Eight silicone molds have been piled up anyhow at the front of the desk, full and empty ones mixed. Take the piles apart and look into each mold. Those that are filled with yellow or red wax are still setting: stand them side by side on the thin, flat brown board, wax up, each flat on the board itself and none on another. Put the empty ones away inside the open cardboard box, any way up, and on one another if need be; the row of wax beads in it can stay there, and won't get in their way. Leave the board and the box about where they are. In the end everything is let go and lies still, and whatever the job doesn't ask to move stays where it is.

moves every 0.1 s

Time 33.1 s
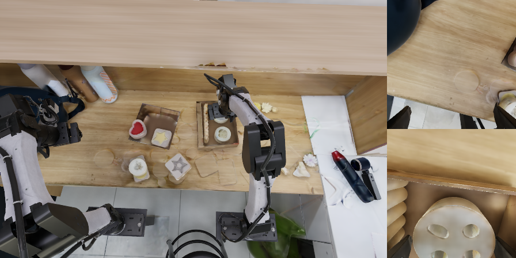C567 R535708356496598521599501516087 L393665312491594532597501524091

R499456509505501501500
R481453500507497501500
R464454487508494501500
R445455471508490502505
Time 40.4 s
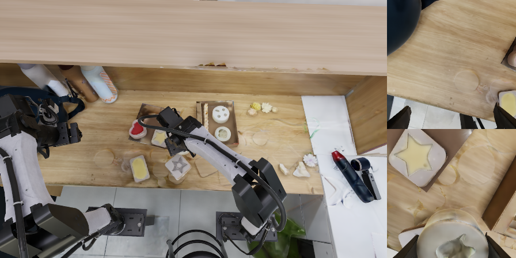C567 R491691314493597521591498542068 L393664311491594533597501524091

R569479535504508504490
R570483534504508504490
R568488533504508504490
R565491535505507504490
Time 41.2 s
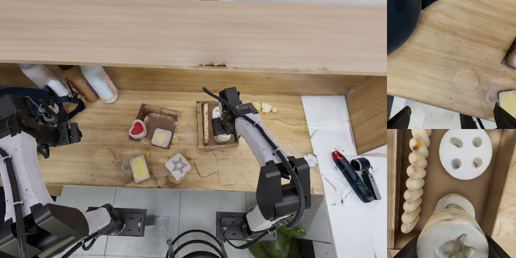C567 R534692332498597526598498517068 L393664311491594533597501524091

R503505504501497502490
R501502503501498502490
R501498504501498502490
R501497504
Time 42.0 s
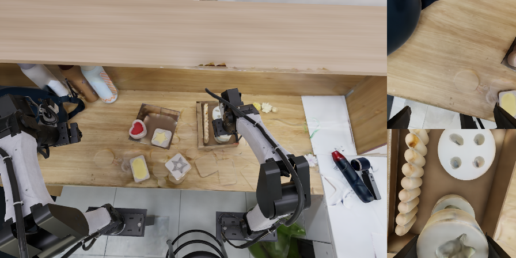C567 R535695332496597525598499520068 L393664311491594533597501524091

R499496504
R499496503
R499496503
R500497503
R500497503
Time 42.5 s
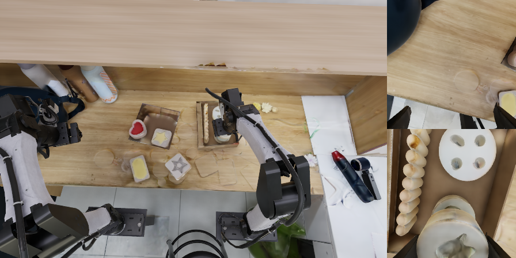C567 R535695333495597525598500520068 L393664311491594533597501524091

R500497502
R500497502
R500497502
R500498501
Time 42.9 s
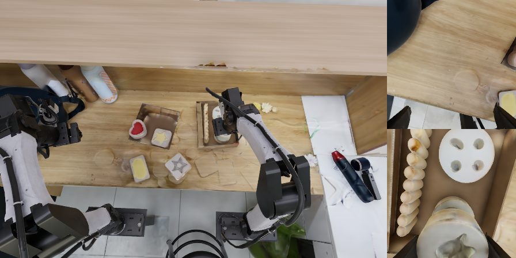C567 R535694333495596526598500520068 L393664311491594533597501524091

hold
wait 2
R500505500 L507504498
R500511500 L515509496500499500500
R500518498 L533519493499498500500
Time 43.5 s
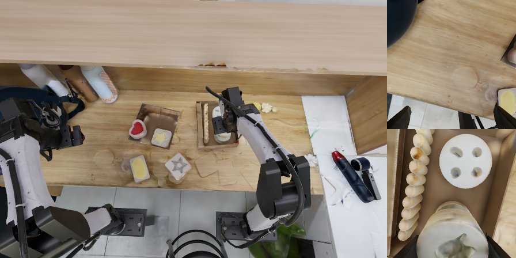C567 R534694336494595530598500520068 L396667309492595531597500524091

R501527493 L548527493500496500500
R502530489495500499490 L558535489499494499500
R503527489495500499490 L560538487499491499500
R502520489495500499490 L560540486499489499500
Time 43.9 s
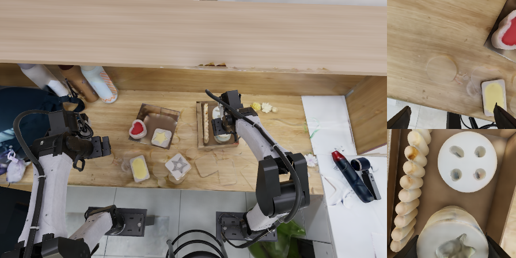C567 R534698336494595531598500520068 L417679304493595530598500522091

R502516490495500499490 L559540486499487499500
R502514490495500499490 L556540487499486499500
R502514490495500499490 L553540488499485499500
R502514490496500499490 L543536490500485500500
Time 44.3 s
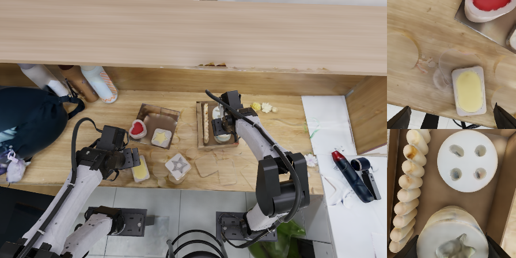C567 R535698336494595530598500520068 L438693298494596527597500525091

R502514491496500499490 L535533492500485500500
R501512492496500499514 L521525496500487501500
R501507496498500500511 L511518498500490501500
R500503497499500500507 L504510500501492501500
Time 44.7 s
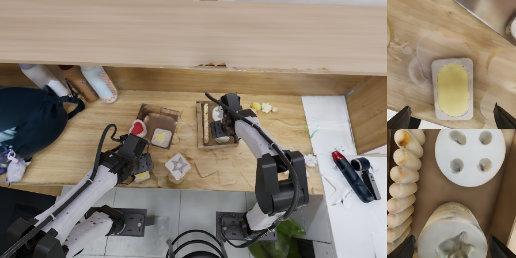C567 R535701334495596527598500520079 L446701296492596525594500534091

R500502498 L501505501501495501500
R500492499 L500503502501497502500
R500484499 L500502502
R500473501 L501502502
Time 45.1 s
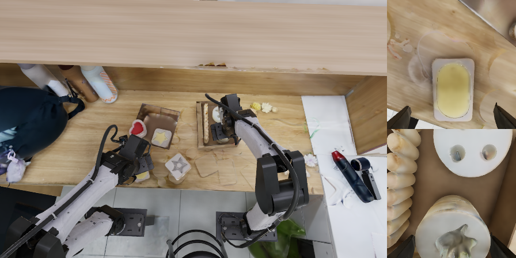C567 R535702331496597523598500520079 L446701296491596525593500537091

R498460508504500501500 L501502502
R497453508506500501500 L500502502
R497451503507500502500
R497456501508500502513
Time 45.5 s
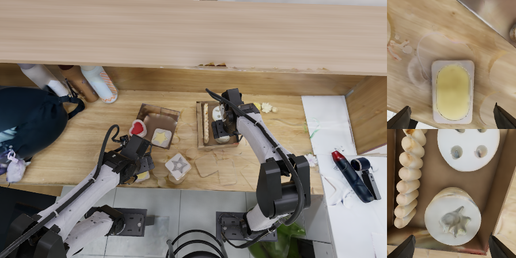C567 R536694330496598521598500520082 L446702296489596526593501537091

R497463502508500502513
R497473503506500501507
R497478504505500501500
R497480505505500501500
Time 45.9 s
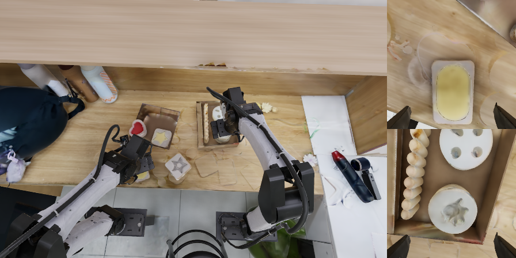C567 R536691329496597522598500520091 L446702296489596526593501537091

R497480506506501501500
R497481506506501501500
R497481506506501501500
R498483505505500501500
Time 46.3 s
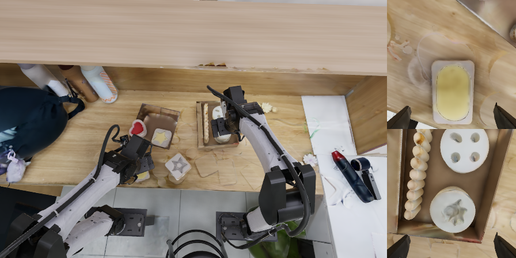C567 R536688330495597524598500520091 L446702296489596526593501537091

R498489503503500501500
R498496501
hold
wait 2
R491500493500497500500
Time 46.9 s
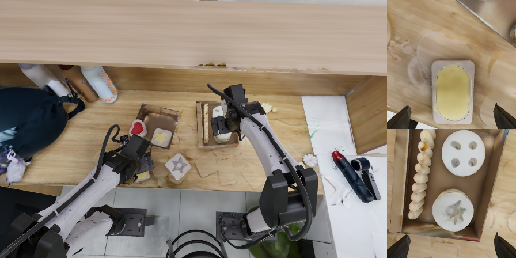C567 R535685331495596527598500520091 L446702296489596526593501537091

R484499487500495500500
R464499470500488500500
R451502456499484499500
R441507445498480499500
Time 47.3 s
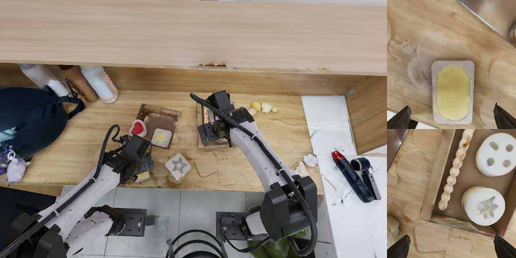C567 R520683322489595528593501536091 L446702296489596526593501537091

R441510443497480498500
R443514444498481498500
R444516445498482497500
R454520454499485497500
